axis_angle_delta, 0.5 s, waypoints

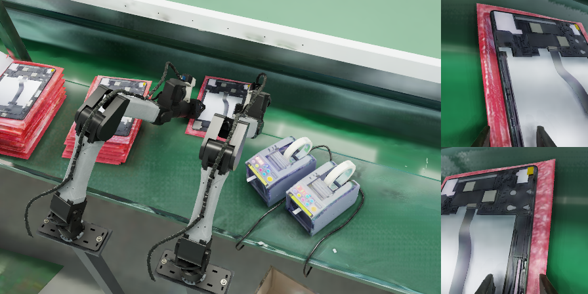R 594 -143 16, 69 40 -60, 26 -91 -31, 39. L 563 15 16, 74 -27 -61, -9 -94 32, 40. Camera -379 -421 1203, 55 21 -81, 33 -94 -1

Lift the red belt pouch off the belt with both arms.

right position: -2.3 4.0 5.5; rotation: 0.48 -0.14 0.86 4.8; gripper: 3.9
left position: -1.2 -2.0 5.4; rotation: -0.53 -0.19 -0.83 2.5; gripper: 4.0
